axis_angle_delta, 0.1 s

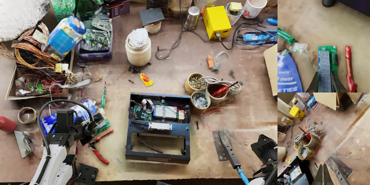R 270 -402 234, 77 1 -64, -39 -79 -48, 0. L 191 196 27, 50 -37 -78, -66 -74 -7, 20. Camera 19 -42 1019, 35 10 -93, 27 -96 0

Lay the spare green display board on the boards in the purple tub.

right position: 0.0 0.0 0.0; rotation: 0.46 0.87 0.21 0.1
left position: 4.5 1.2 3.5; rotation: 0.36 -0.10 0.93 5.9; gripper: 1.4
